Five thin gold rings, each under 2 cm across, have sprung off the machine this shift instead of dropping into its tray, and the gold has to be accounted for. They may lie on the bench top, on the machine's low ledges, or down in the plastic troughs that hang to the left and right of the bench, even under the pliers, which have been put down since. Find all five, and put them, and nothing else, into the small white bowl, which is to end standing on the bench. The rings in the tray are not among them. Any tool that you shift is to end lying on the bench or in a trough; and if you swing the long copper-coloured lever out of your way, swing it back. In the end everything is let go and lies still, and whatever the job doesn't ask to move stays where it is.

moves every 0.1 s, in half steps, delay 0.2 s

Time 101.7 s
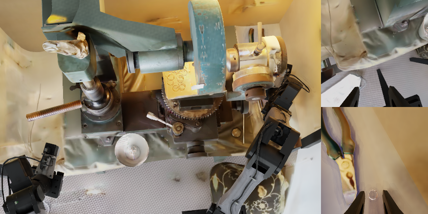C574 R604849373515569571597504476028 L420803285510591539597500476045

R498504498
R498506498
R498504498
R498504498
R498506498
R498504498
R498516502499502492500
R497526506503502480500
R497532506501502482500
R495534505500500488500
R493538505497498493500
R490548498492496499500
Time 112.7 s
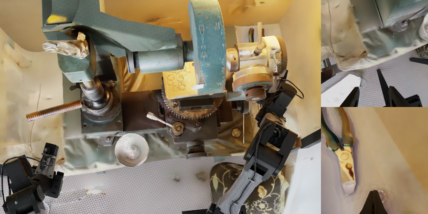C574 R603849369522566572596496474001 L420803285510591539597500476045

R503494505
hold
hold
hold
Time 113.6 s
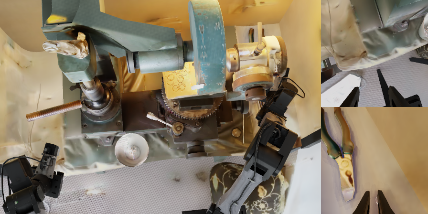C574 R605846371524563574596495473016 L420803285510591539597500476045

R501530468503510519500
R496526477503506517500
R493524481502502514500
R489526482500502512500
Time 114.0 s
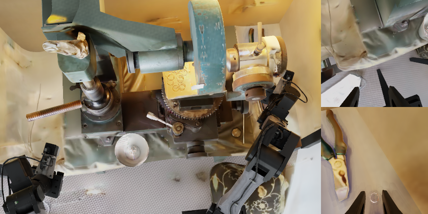C574 R607846369526561575595499468027 L420803285510591539597500476045

R489528480498502512500
R487530480496500511500
R489530480496500511500
R491526484496500510500
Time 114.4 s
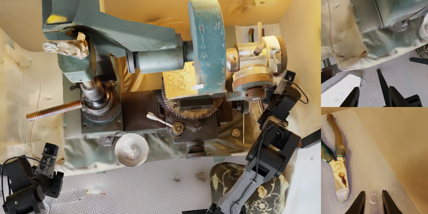C574 R607846369526560576594501467027 L420803285510591539597500476045

R494520489497500506500
R495516493
R496512497
R498510498
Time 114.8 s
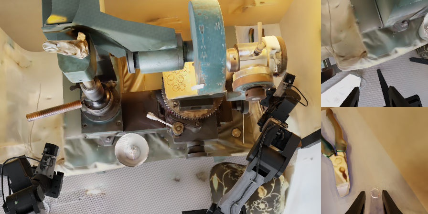C574 R607848367524561575594504467027 L420803285510591539597500476045

R500510498
R500510498
R500510498
R500510498
R500510498
R500508498
R500504500
hold
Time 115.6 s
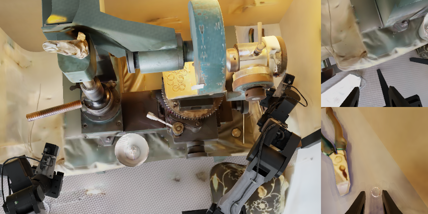C574 R606849367524561575594504467027 L420803285510591539597500476045

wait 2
R505512509504500499500
R511526516507500495500
R508530514505500497500
R506518511
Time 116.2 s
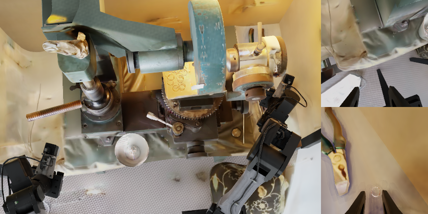C574 R606851367524562575594504467027 L420803285510591539597500476045

R500500500500500500500
hold
hold
hold
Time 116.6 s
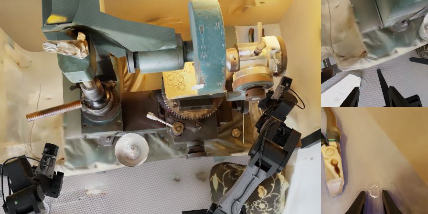C574 R606855366524561575594504467027 L420803285510591539597500476045

R500496500
R502490502
R503490507
R505490509
R505492509
R505496509
R503502507
R501506504
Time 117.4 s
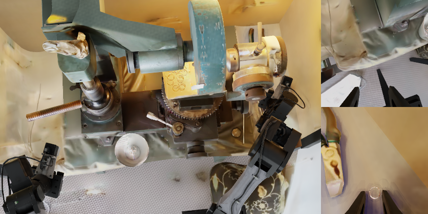C574 R606855367524561575594504467027 L420803285510591539597500476045

R502510502
R500512502
R502508502
R502508502
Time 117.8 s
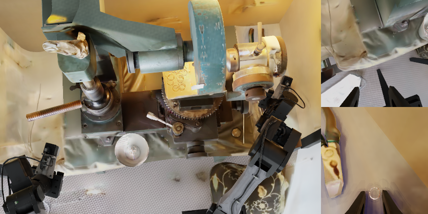C574 R607855367524562575594504467027 L420803285510591539597500476045

R502508502
R502508502
R502508502
R500508500
R498508498
R498508498
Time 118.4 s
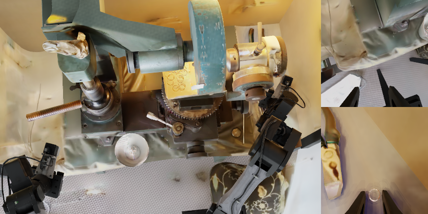C574 R607855368524561576594504467027 L420803285510591539597500476045

R498508498
R499508496
R497508495
R497508495
R497508495
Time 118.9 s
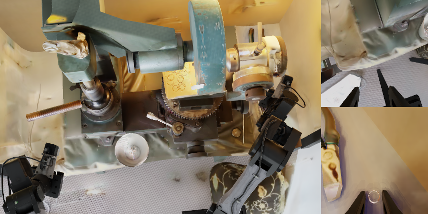C574 R607855368524561576594504467027 L420803285510591539597500476045

R497510493
R497512493
R497512493
R497512493
R497512493
R495512493
R495512491
R495512491495500503495
R495510491495500503495
R495510493495500503494
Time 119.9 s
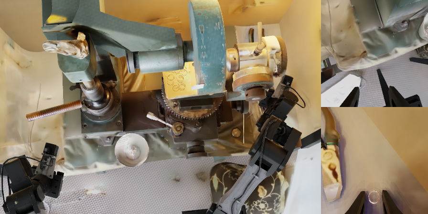C574 R607855368524560576594504467026 L420803285510591539597500476045

R493510495495500503494
R491510494495500503494
R491510494495500503494
R491510494495500503495
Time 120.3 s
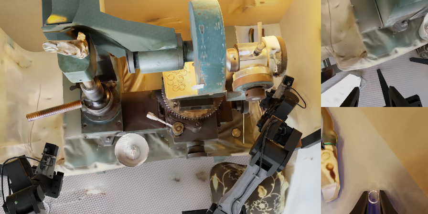C574 R608855368524560576594504467018 L420803285510591539597500476045

R495508495496500501495
R495506495498500502507
R497506495
R497506495
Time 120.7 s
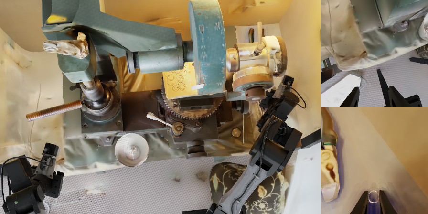C574 R608855368524560576594504467018 L420803285510591539597500476045

R497506495
R497506495
R497506495
R497506495
R497506495
R497506495
R497506495
R497506495
R497506495
R497506495
R498490498500500500500
R500474500502500498500
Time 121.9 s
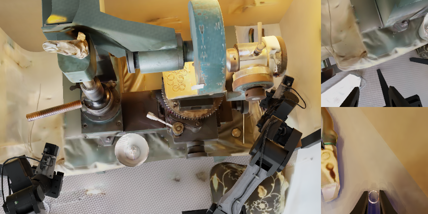C574 R608855368525560576594504467018 L420803285510591539597500476045

R504454503507500495500
R505434507511500494500
R509404508514498488500
R512374512519494485500
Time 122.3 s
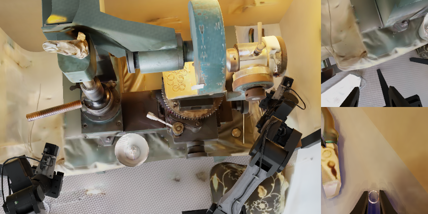C574 R607855366524561576594504467018 L420803285510591539597500476045

R504352490516488480500
R496334477516480476500
R492314454517476472500
R493298446520474469500
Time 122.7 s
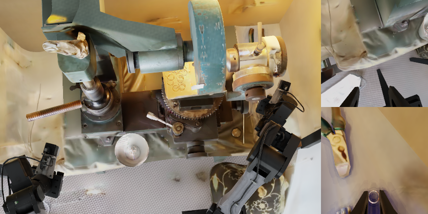C574 R601853358519568571595506468018 L420803285510591539597500476045

R485302435520472469500
R476318429520470469500
R466336425518472468500
R462352423516472468500
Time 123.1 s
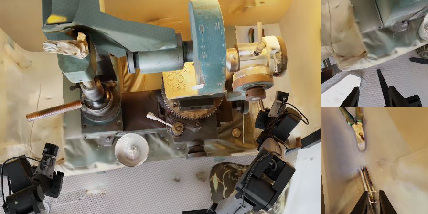C574 R595837341514572568597503477018 L420803285510591539597500476045

R461356432514472464500
R462360439517472462500
R458364446517472462500
R456370450515474462500
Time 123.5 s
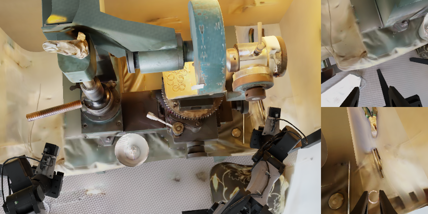C574 R586825325510574566599498486018 L420803285510591539597500476045

R448370459515472460500
R442370462515470460500
R426362467515464458500
R420352472518460456500
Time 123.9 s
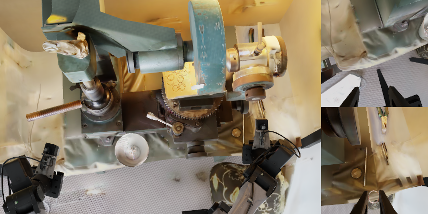C574 R574813312508575565599490500018 L420803285510591539597500476045

R406348478522454457500
R398354477523450461500
R386372477524442468500
R381380482525436474500
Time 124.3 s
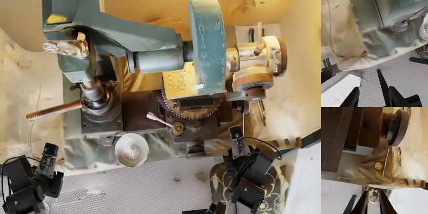C574 R555802304498577563595482526018 L420803285510591539597500476045

R373392495528432480500
R368398512531432487500
R361414529532438493500
R340438532524436502500
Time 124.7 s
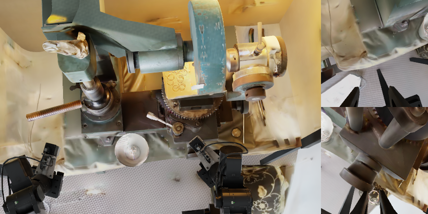C574 R534795297480581556576477561018 L420803285510591539597500476045

R344448546528448501500
R336440568539456509500
R331446587547464512500
R325452598550468517500
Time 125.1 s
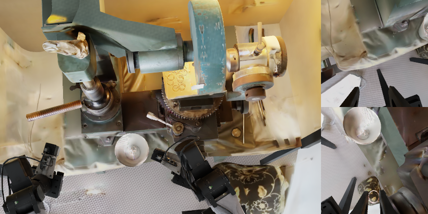C574 R512799292469589533540480590018 L420803285510591539597500476045

R332470607550476517500
R334482616550478519500
R358492610546482518500
R375494602541486519500
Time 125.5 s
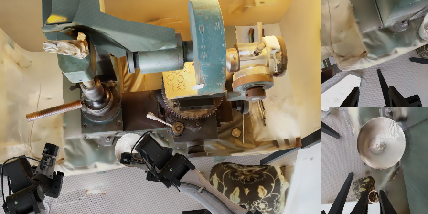C574 R491813295476595522513481597018 L420803285510591539597500476045

R395474592537490522500
R406462586534494524500
R413438581535496530500
R420424576537496533500
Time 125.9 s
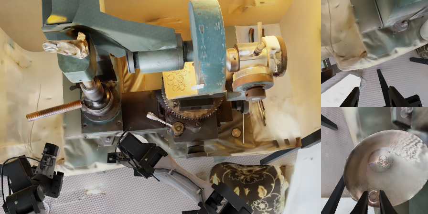C574 R484828299485597518504482598018 L420803285510591539597500476045

R423416572537496535500
R425416570537496535500
R425416568537498535500
R427416569537498535500
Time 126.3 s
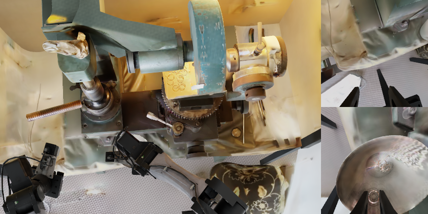C574 R483830300486597518503482598018 L420803285510591539597500476045

R432422564533498532500
R447436550528498527500
R462452534521500522500
R474468524513500516500
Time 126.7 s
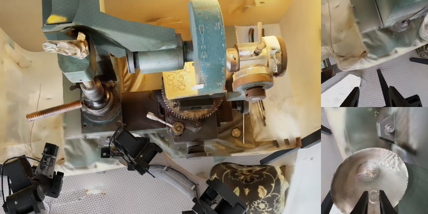C574 R478825304481595525503476597018 L420803285510591539597500476045

R479480515508500512500
R486490510505500507500
R493496505
R496498501
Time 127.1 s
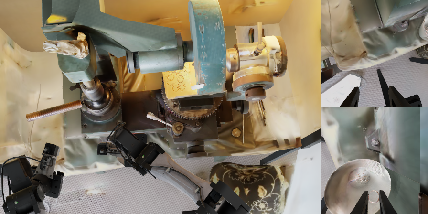C574 R474820308473591532505468595018 L420803285510591539597500476045

hold
hold
hold
R503528494493498491500
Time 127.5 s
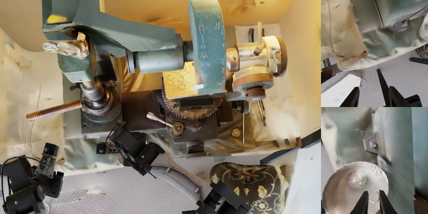C574 R473820309471590533505467594018 L420803285510591539597500476045

R506556491487496482500
R508576487482494475500
R515596482479494468500
R520582479481494470500
R521562481484496477500
R519540485489496482514
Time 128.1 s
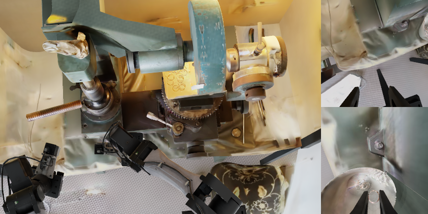C574 R472827309477593528501471596018 L420803285510591539597500476045

R521532485489498484512
R523532486489498484507
R523534484489500484500
R525536482489500484500
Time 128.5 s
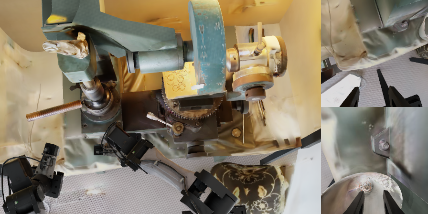C574 R472829309479594527499472596030 L420803285510591539597500476045

R525538482489500484500
R523532484490500486500
R518520489493500491500
R512510492497500493500
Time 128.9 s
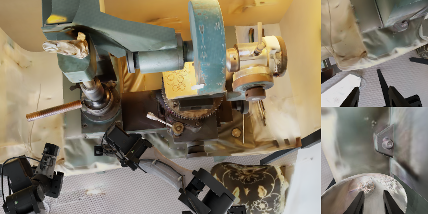C574 R473831308482595525498475597030 L420803285510591539597500476045

R507506495
R505504497
R503504496
hold
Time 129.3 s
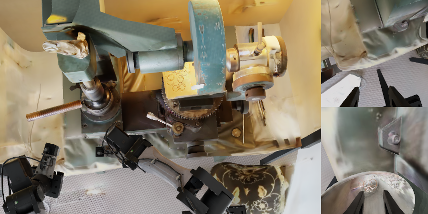C574 R474832307484596523498476597030 L420803285510591539597500476045

hold
hold
hold
hold
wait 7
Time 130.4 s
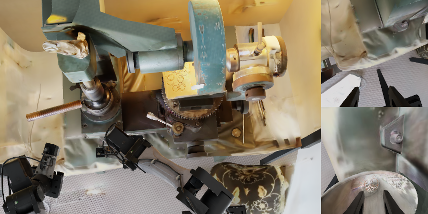C574 R474833306485596523497476597030 L420803285510591539597500476045

R498480502503500507500
R495460505506500511500
R490424509513500520500
R484388511521502532500
R508362499520512536500
R537358486514522537500
R572376468503530531515
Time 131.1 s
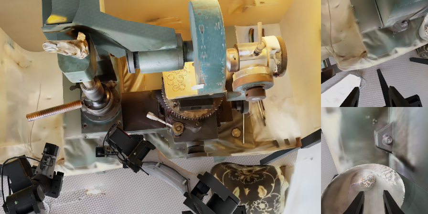C574 R474825307479594528499471596030 L420803285510591539597500476045

R597392454497536528515
R610402448494540525508
R612404440491540527500
R613410442491540527500
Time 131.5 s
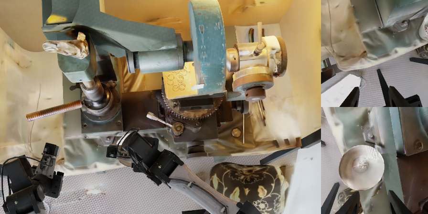C574 R484806303469588537515466593044 L420803285510591539597500476045

R617418443490542525500
R613446446488540522500
R604464451488540520500
R580478459493532519500
